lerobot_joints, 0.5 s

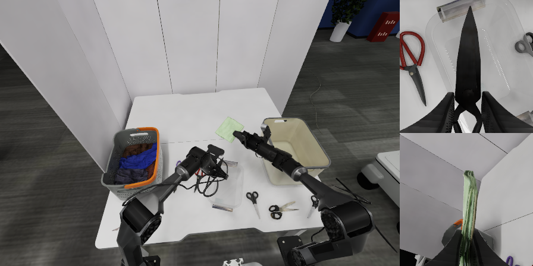R joints 13 89 -61 -63 -29 118, 443 -120 343, 79 60 -13, 19 -44 -88, 7. L joints -44 105 -94 -4 61 -3, 327 -5 223, 25 -29 -92, -64 -77 7, 26. Camera -94 70 936, 69 -3 -73, -7 -100 -3
{"right_j1.pos": 12.9, "right_j2.pos": 88.8, "right_j3.pos": -60.9, "right_j4.pos": -62.6, "right_j5.pos": -28.8, "right_j6.pos": 118.0, "right_grip.pos": 7, "left_j1.pos": -43.6, "left_j2.pos": 105.1, "left_j3.pos": -94.3, "left_j4.pos": -4.3, "left_j5.pos": 61.1, "left_j6.pos": -2.6, "left_grip.pos": 26}

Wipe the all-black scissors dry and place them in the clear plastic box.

{"right_j1.pos": 7.6, "right_j2.pos": 90.3, "right_j3.pos": -63.4, "right_j4.pos": -65.6, "right_j5.pos": -29.0, "right_j6.pos": 119.4, "right_grip.pos": 0, "left_j1.pos": -51.9, "left_j2.pos": 117.7, "left_j3.pos": -111.3, "left_j4.pos": 4.6, "left_j5.pos": 64.1, "left_j6.pos": -15.8, "left_grip.pos": 0}
